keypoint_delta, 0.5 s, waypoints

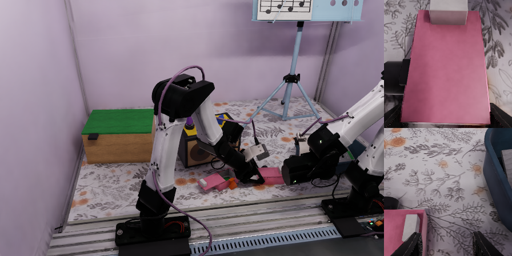R 340 604 770, -4 57 82, 100 -2 6, 34. L 230 667 791, 78 63 5, 8 -2 -100, 52. Camera 688, 0 52 85, 100 -1 0

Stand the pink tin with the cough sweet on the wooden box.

R496494497493501497502500500 L376364439500507588449505561
